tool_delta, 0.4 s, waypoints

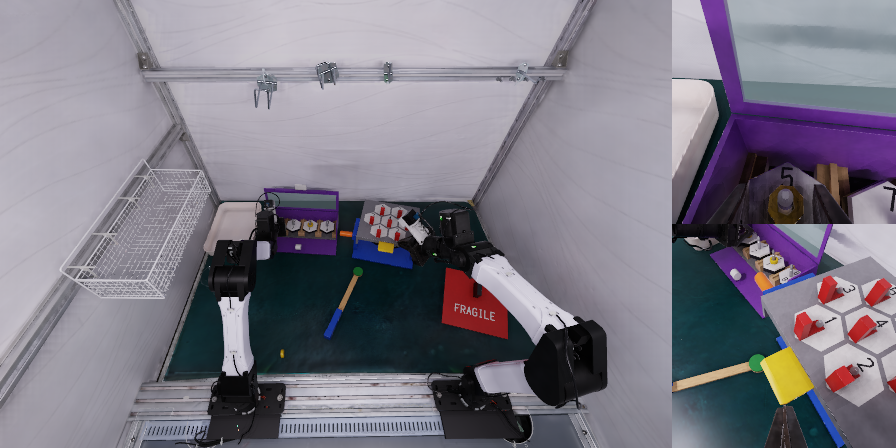R 197 659 496, -61 58 54, 66 0 75, 0. L -251 823 742, -6 41 91, 100 0 6, 37. Camera 887, 0 75 66, 100 0 0

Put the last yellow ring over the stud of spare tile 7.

R500500500500500500499 L512499483500501500501
